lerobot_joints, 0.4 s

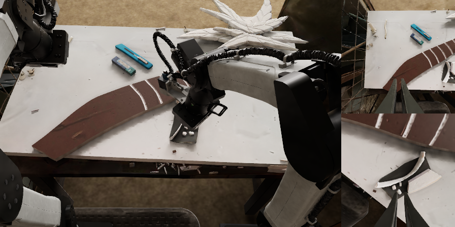R joints 30 99 62 -44 -3 -18, 281 -47 44, 10 13 -99, 75 -67 -1, 14. L joints 8 81 78 -60 4 7, 334 257 206, 46 0 -89, 0 -100 0, 9. Camera -117 4 692, 54 0 -84, 2 -100 2
{"right_j1.pos": 29.8, "right_j2.pos": 99.1, "right_j3.pos": 62.1, "right_j4.pos": -44.4, "right_j5.pos": -3.5, "right_j6.pos": -17.9, "right_grip.pos": 15, "left_j1.pos": 7.5, "left_j2.pos": 80.8, "left_j3.pos": 78.1, "left_j4.pos": -59.9, "left_j5.pos": 3.6, "left_j6.pos": 6.8, "left_grip.pos": 10}

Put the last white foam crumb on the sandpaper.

{"right_j1.pos": 25.6, "right_j2.pos": 85.8, "right_j3.pos": 63.7, "right_j4.pos": -53.5, "right_j5.pos": -1.3, "right_j6.pos": -3.6, "right_grip.pos": 13, "left_j1.pos": 7.5, "left_j2.pos": 80.8, "left_j3.pos": 78.1, "left_j4.pos": -59.9, "left_j5.pos": 3.6, "left_j6.pos": 6.8, "left_grip.pos": 9}
